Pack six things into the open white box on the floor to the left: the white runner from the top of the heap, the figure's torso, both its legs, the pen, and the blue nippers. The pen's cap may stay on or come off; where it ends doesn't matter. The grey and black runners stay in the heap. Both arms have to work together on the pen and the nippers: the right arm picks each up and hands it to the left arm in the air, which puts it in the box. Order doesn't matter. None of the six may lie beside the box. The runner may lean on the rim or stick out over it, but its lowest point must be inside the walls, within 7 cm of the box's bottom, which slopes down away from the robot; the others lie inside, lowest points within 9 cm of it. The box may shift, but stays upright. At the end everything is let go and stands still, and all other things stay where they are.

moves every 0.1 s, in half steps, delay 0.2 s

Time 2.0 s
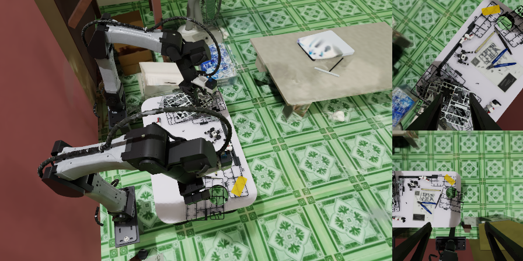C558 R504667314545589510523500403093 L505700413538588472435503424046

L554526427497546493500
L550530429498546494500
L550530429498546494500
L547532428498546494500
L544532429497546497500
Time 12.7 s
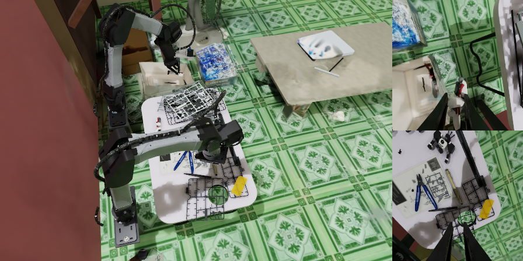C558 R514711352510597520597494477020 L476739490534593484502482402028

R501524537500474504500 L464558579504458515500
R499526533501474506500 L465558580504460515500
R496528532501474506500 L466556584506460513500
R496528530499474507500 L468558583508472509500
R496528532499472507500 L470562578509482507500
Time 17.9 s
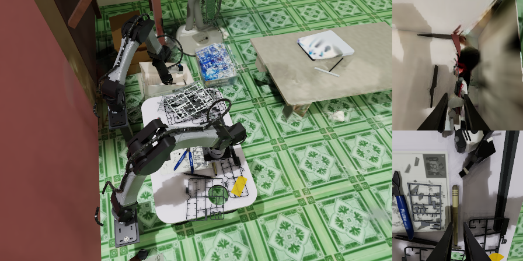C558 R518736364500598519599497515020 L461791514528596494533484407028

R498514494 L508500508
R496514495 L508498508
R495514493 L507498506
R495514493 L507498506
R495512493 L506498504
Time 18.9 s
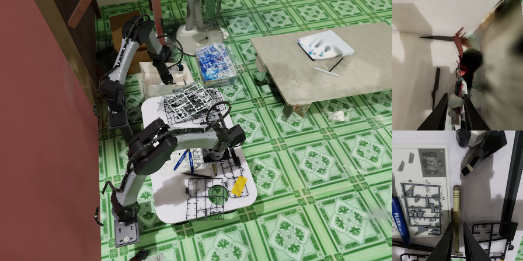C558 R517738364500598519599498515020 L461791515528596495533485407028

hold
R499502498500500500495 L502498499498500501514
R499502498500500500495 L502498499498500501514
R499500498500500500492 L499500498498500501509
R500498500499498498493 L498502494
R500498500499498498495 L497502493
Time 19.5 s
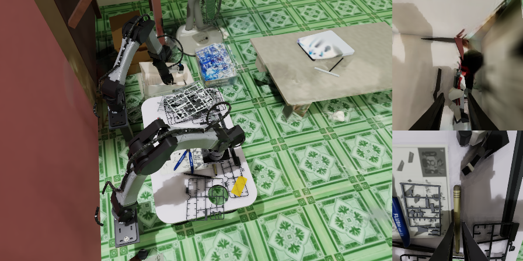C558 R517738364499598518599498515013 L462791516529596496533486407041

R502498499499498498495 L497502493
R502498499499500498495 L498500494
R502498499499500498495
R502498499499500498506
hold
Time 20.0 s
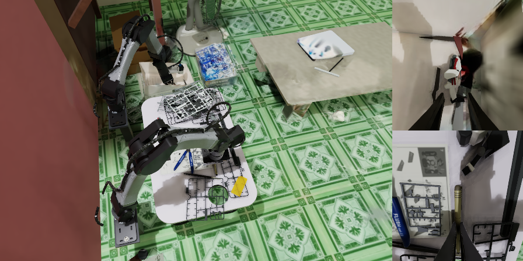C558 R517738364500598518599498515008 L461791515528596494533485407041

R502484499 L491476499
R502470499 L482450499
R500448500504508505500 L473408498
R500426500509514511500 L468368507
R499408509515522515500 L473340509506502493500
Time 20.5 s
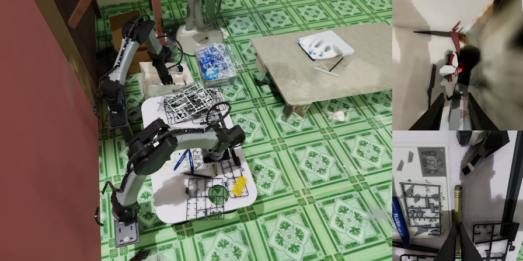C558 R517738364499598518599498515008 L460790513526596491534482408041

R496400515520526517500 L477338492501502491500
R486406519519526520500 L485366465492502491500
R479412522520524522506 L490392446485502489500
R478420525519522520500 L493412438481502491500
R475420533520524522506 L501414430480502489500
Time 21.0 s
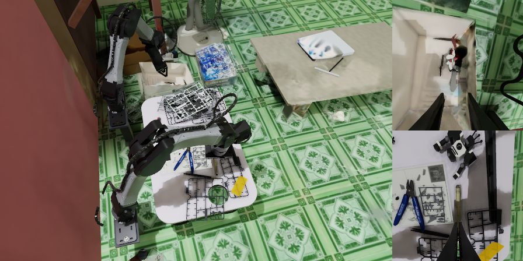C558 R518727365495597523600505504003 L456764513530595493534482408041

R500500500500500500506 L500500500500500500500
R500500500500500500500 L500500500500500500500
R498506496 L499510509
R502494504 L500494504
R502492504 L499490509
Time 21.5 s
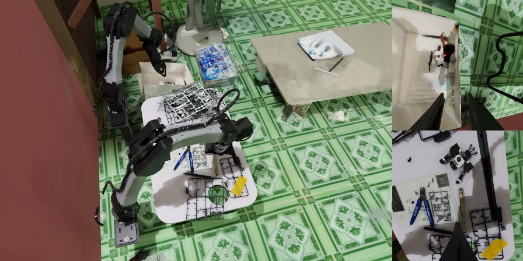C558 R517723366491596526599510497000 L455759506532593484534473410041

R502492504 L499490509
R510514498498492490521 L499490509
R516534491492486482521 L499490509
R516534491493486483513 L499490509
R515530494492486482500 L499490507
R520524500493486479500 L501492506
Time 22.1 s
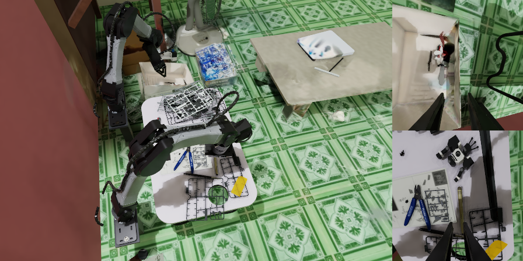C558 R517728364493597522600507500020 L455759506532593484534473410041

R512520503495488483500 L501492506
R507518506497492488500 L501492506
R508514509501494491500 L501494506
R508514508501496493500 L502496504
R503516507502496495500
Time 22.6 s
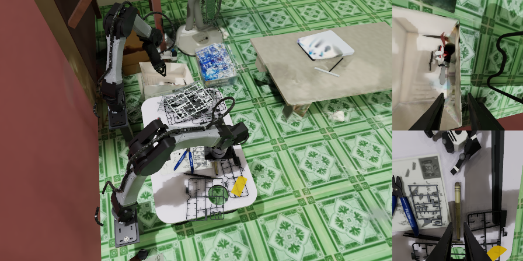C558 R519733363500598518600500505020 L455758506532594486534474409041

R501514508
R501516508
R501516508
R499520507
R496520506
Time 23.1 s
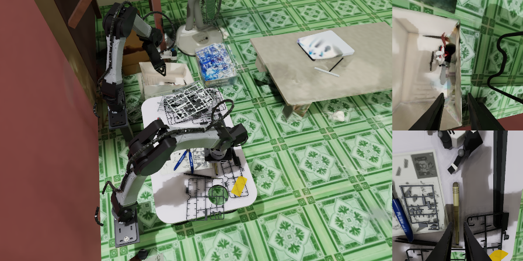C558 R520735364502598519600497505020 L455758506532594486534475409041

R496516506
R498510505
R496508506
R496508506
R495508504
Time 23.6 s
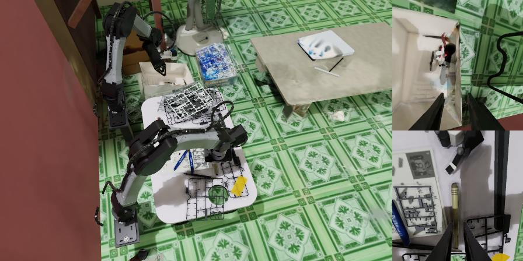C558 R520737364502598519600497505020 L455758506532594486534475409041

R497504503
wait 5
R497500499
R495502498
R495502498
R496500500
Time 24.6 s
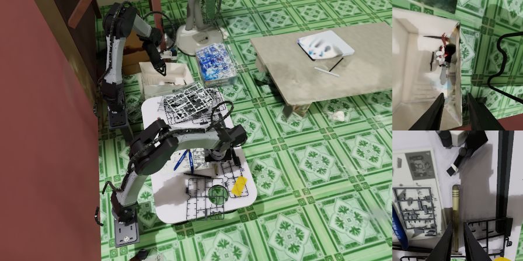C558 R519738364502598519600497507020 L455758507532594486534475409041

R498496501
R498496501
R498494501
R500494500
R501494502
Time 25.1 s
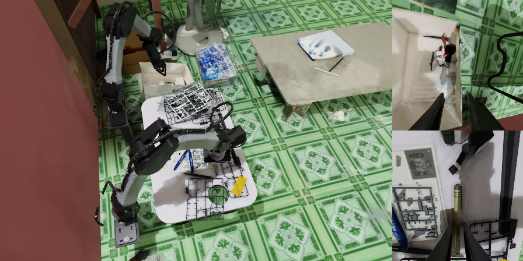C558 R519739364501598519600498507020 L455758507532594486534475409041

R501494502
R501494502
R501494502
R501494502
R501494502
R501494502
R501494502502500499495
R501494502502500499495
R501494502502500499492
R500498500500500500493
R500500500500500500494
R500500500500500500495
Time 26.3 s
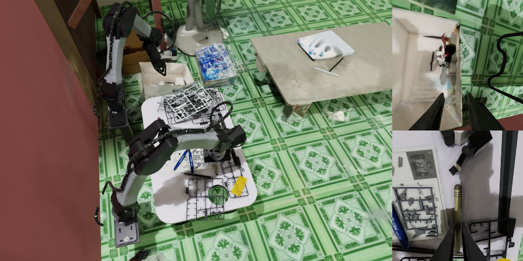C558 R519738364502598519600497507012 L455758507532594486534475409041

R500500500500500500495
R500500500500500500495
R500500500500500500495
R500500500500500500506
R500482500501502502500 L494476496
R500464500 L488452492
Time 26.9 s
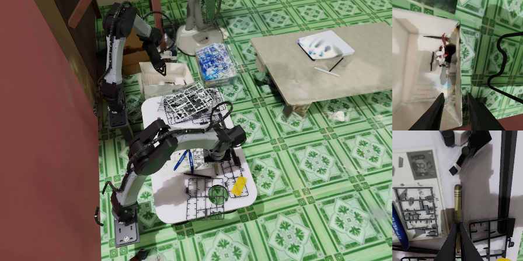C558 R519738364502598519600497507008 L455758507532594486534475409041

R498436501508512509500 L493428468
R502412506515520515500 L495418443
R498400512519528520500 L500430419489500500500
R490402513520532526500 L502448403480500500500
R478412520520534531500 L506464402472500497500
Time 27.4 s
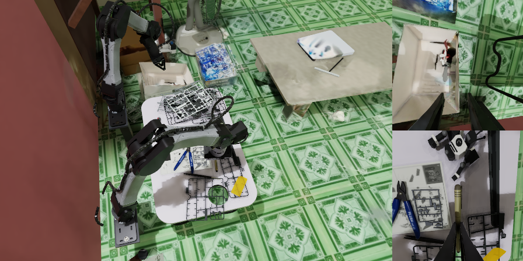C558 R519728366499597525600501502008 L456743505535593492533480408041

R471418530519536533500 L508468401469498494500
R467430540519534533500 L511466404468498492500
R466440547518534532500 L515462402467498490500
R465454556518532532500 L517460403469498489500
R465462565519530529500 L515460402467498490500
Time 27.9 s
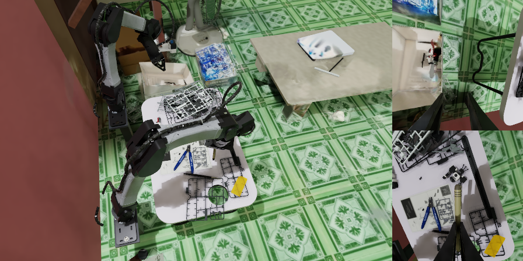C558 R517713372491592538597516483008 L458734491538591483531470410041

R469466570520530526500 L515460402467498490500
R474472572519530524500 L515460404467496490500
R478474575520530522500 L515460404467496490500
R481476578522532521500 L515460404467496490500
R483478577522532521500 L514460407467498490500
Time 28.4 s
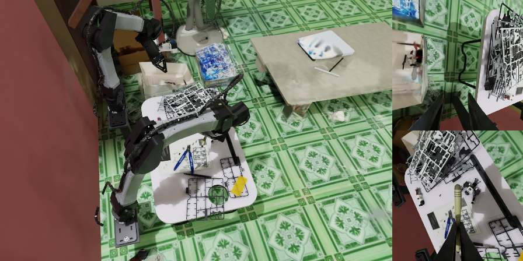C558 R510709383483587546590533472008 L462725479544586475528460413041

R482480575522532521500 L515460409466498491500
R483482577522530521500 L513460409466498491500
R484482579522530521500 L513460409466496491500
R486480580523530518500 L513460409466496493500
R487478582523532518500 L514458411466496493500
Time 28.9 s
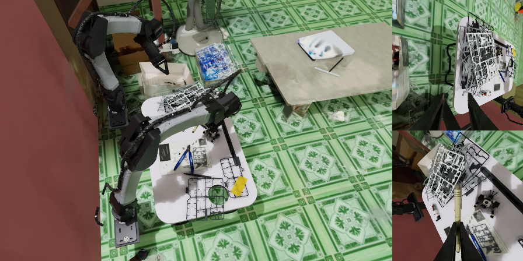C558 R503707397481579559578549461008 L466715463551578465524447418041

R489476581523532518500 L515458413466496493500
R492474582525532518500 L514460416466496493500
R494474583525532518500 L514460416466496493500
R494474583524532516500 L515460419466496493500
R503474564522524510500 L510474443472496497500
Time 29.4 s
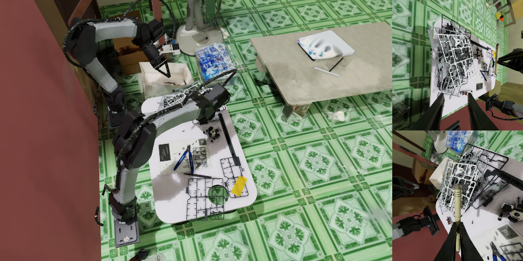C558 R497706409481571568565561454008 L470706450556571457520438424041

R506472559521522508500 L513480449474496496500
R509472553520522507500 L515486454477496497500
R505472552519520505500 L516486452479498496500
R506474543516514502500 L515488465482498494500
R510476539515514500500 L517498473486498497500
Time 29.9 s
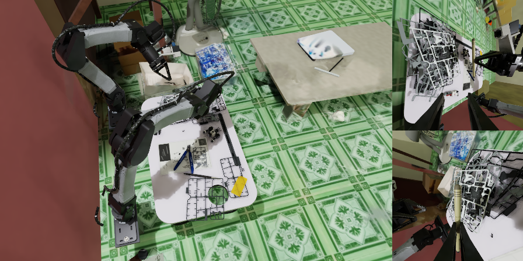C558 R494706420484563576550571451008 L472699438559563449518429432041

R514478533514514498500 L518508477487498499500
R513482531513514499500 L518512475488500498500
R511482530512514497500 L517510480490500498500
R513482529512512497500 L516508482492500497500
R514484529511512495500 L517508484492500497500
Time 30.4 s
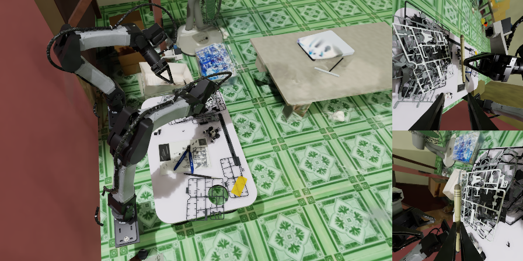C558 R492704425485560579545575452008 L474699434560560447518426436041

R516482528511512495500 L514510483492500497500
R517486525510512493500 L513510486493500499500
R517488519508510494500 L509508490
R519490514506508493500 L507506495
R520490511505508491500 L503508497
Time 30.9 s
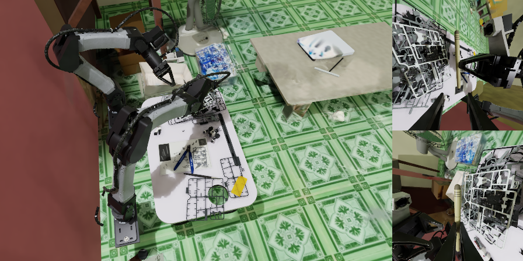C558 R491703428486557581540578452008 L476699431561558446517424437041

R520490511507506491500 L503508497
R520490511507506491500 L503508497
R517492510505504491500 L502508495
R511494506504504494500 L500506496
R508498503 L501504497
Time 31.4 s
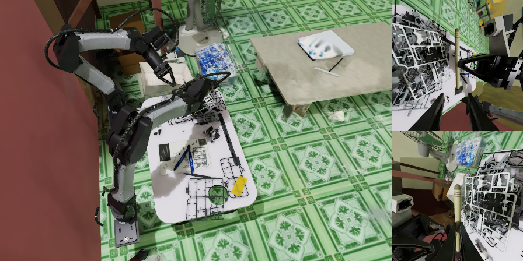C558 R492702429489555583541578453008 L477700431562557446517423438041

hold
hold
hold
R497504499
R497504499
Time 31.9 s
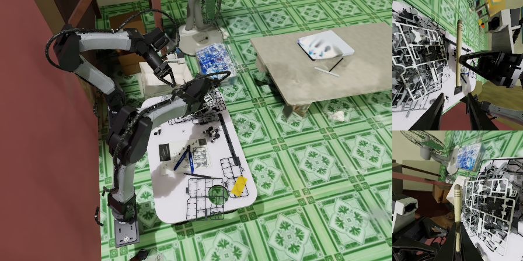C558 R494702430492554583542578453008 L477700431561557445517423439041

hold
hold
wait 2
L516506491503498497500
L530512483
L533516481505498496500
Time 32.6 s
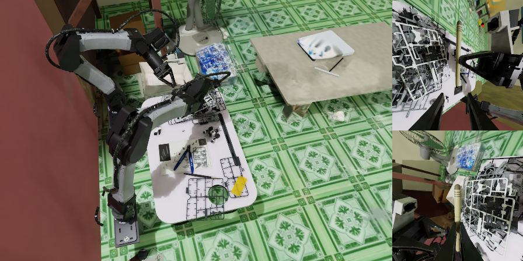C558 R493702429491555583542578453008 L477700431561557445516423439041

L533520490506494498500
L530522498506492499500
L526524500505492502500
L522522501505492502500
L515518504505492502500
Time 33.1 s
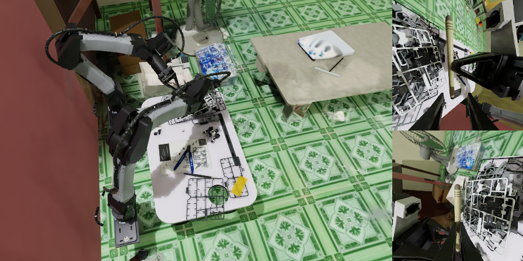C558 R493702429491555583542578453008 L482703425561555443513422439041

L515518504504492500500
L514518503504492500500
L515520500505494502500
L512518502505494502500
L509514507505494502500
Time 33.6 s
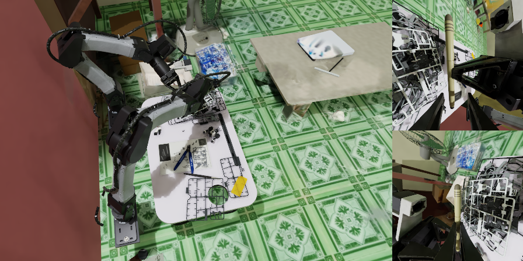C558 R493702429491555583542578453008 L484704424561555443514422439041

L506512508505494502495
L504512509505494502495
L503510507505494502492
L503510507505494502492
L502510506503496501492
